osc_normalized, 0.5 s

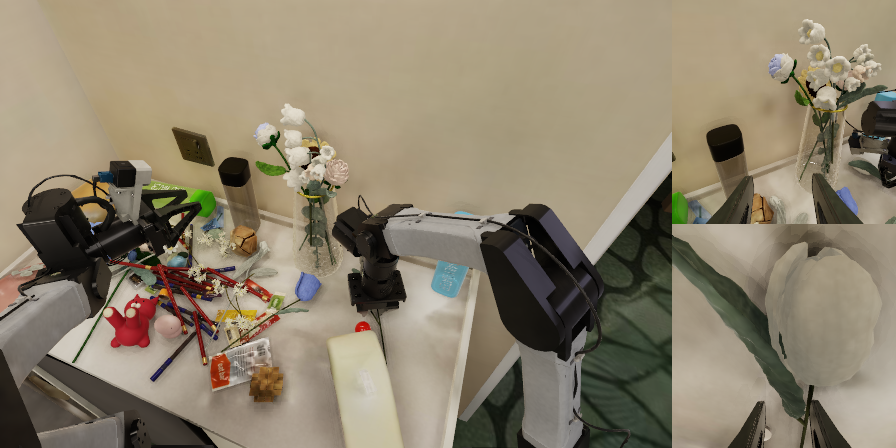R 278 -70 25, -1 2 -100, 11 -99 -2, 32. L 345 256 261, 71 -71 -5, -71 -71 3, 44. Camera -119 1 704, 68 0 -73, 1 -100 0

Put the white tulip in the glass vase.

[-0.001, 0.002, 0.000, -0.004, 0.010, 0.000, 0.31, 0.000, 0.000, 0.000, 0.000, 0.000, 0.000, 0.05]
